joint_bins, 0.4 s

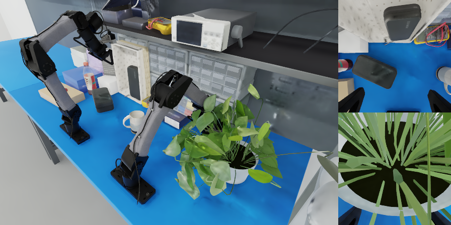R joints -6 126 85 -61 58 106, 341 -409 54, -22 -82 -52, -97 26 0, 92. L joints 11 77 99 -84 7 12, 281 267 310, 46 -2 -89, -4 -100 1, 92. Camera -250 -639 663, 62 54 -57, 66 -75 0

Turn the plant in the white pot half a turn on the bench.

116 124 118 133 134 113 255 128 128 128 128 128 128 255
